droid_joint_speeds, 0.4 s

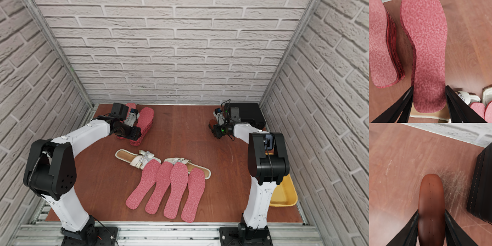R joints 2 119 77 -12 -12 -16, 512 -252 52, 57 23 -79, 37 -93 0, 43. L joints -11 108 78 -33 4 6, 444 202 97, 43 -16 -89, -32 -95 1, 57. Camera -52 -57 802, 63 -1 -78, 0 -100 1

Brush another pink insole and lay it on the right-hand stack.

[0.00, -0.01, 0.00, 0.01, 0.00, 0.01, 0.70, 0.00, 0.01, 0.01, -0.01, -0.01, -0.01, 0.51]
